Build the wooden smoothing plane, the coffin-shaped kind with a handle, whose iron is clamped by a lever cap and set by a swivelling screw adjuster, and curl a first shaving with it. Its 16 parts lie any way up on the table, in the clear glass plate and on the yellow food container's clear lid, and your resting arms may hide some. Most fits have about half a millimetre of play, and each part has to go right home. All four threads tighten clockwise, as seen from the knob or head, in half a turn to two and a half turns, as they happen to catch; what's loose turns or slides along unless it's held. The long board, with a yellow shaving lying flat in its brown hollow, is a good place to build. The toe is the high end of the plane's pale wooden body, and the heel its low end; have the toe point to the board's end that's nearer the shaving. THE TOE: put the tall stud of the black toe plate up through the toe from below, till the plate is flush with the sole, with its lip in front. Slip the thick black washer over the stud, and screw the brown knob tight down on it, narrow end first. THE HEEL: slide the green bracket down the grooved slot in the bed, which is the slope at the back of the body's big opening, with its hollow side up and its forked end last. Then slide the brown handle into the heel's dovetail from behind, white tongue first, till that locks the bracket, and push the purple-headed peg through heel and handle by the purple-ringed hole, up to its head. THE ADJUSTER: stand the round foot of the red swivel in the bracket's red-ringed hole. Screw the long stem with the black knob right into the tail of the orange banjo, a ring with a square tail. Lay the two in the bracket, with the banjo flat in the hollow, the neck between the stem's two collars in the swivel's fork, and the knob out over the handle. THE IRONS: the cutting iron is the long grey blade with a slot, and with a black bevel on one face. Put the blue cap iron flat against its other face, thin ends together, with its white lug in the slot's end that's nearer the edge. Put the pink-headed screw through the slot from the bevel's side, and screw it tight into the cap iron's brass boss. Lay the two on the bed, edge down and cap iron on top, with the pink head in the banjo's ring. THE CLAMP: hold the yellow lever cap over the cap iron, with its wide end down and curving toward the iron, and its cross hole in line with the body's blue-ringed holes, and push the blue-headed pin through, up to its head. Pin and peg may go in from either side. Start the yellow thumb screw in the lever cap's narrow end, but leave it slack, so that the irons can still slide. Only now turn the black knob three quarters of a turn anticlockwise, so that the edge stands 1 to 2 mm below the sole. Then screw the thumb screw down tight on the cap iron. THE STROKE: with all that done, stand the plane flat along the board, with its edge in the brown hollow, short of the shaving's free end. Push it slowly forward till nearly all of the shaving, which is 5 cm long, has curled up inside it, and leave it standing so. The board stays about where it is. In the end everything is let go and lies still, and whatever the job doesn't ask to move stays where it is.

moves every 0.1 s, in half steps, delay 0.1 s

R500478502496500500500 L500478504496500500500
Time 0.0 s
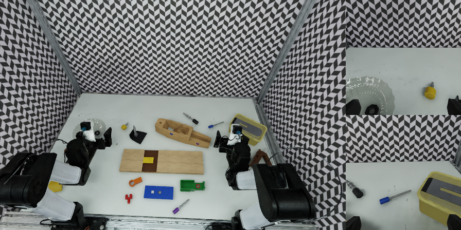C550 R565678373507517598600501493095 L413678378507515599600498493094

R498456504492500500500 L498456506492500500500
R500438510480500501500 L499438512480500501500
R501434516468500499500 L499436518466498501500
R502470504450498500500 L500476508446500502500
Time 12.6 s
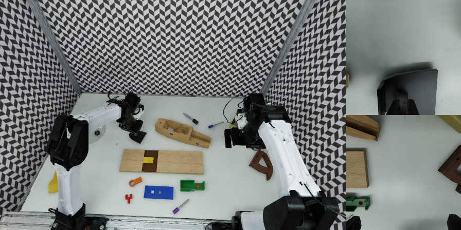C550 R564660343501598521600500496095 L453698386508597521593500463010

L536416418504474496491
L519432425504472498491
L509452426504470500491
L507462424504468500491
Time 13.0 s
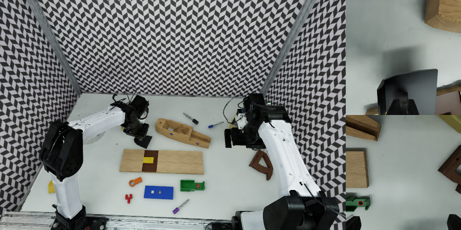C550 R564660343501598521600500496095 L461691373508597522596499471010

L505464428506470500491
L503466436508470498491
L498468448510472496491
L494474456510474496491
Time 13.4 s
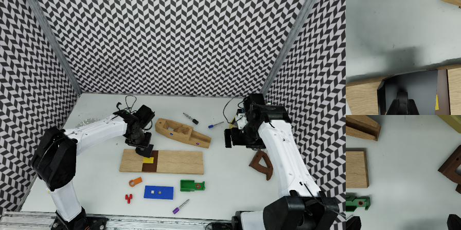C550 R564660343501598521600500496095 L463692360504598520598500481010

L497472468512476495491
L499470480514480495491
L500468494514486495491
L496472498512488495491
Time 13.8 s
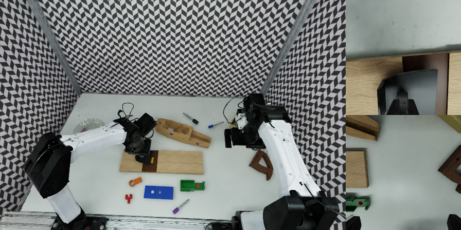C550 R564660343501598521600500496095 L463693353503598521599499489010

L494474500512490497491
L494478498512492497491
L496478496512492497491
L496478498512492495491
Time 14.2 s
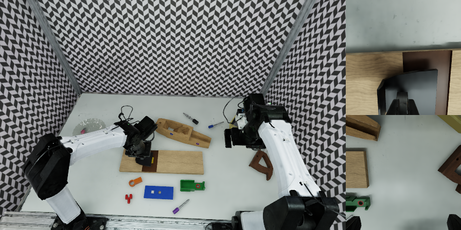C550 R564660343501598521600500496095 L463695352502598521600500492010

L496478500512492495491
L496474504512494495491
L496470508512496497491
L498466510512498497491
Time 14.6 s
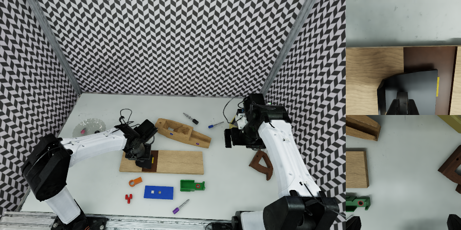C550 R564660343501598521600500496095 L463696350502598522600499495010

L496466510510498498491
L496466508510498498491
L494466508510498498491
L496470508508498498491
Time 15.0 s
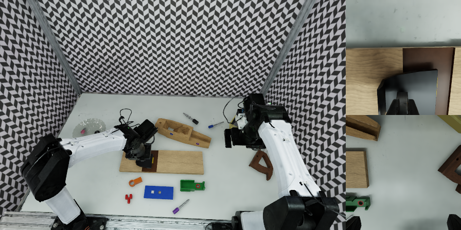C550 R564660343501598521600500496095 L463694351503597524600498495010

L496480506
L496492502
L498496502
L500496502
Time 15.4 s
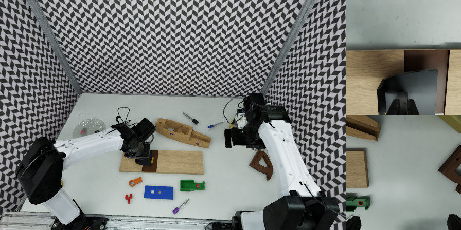C550 R564660343501598521600500496095 L463692351503597526600498495010

L502496504
L502496504
hold
hold
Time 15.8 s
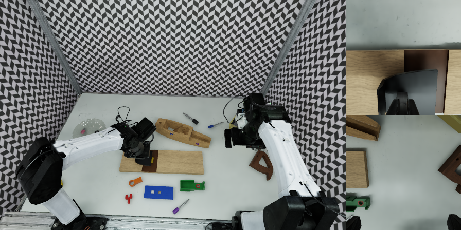C550 R564660343501598521600500496095 L463692351503596526600498495010

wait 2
L498510502
L498516502500500502491
L498520502
L498526502
L498532502
L496532500
L494538496
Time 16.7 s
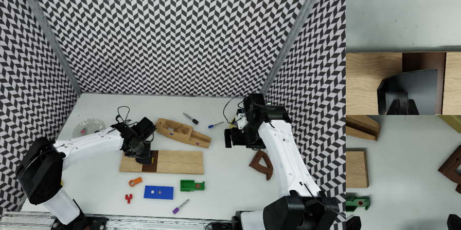C550 R564660343501598521600500496095 L464692352504596528600497495010

L494540496496500504491
L492538496496500504491
L494532496
L492528496
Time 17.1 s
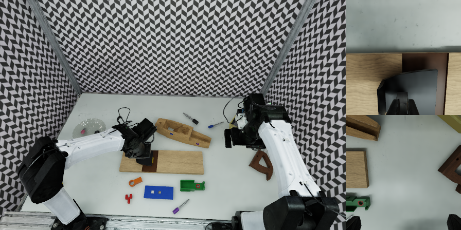C550 R564660343501598521600500496095 L464694352504596527600497495010

L492526496
L492526496
L492526494
L492522496
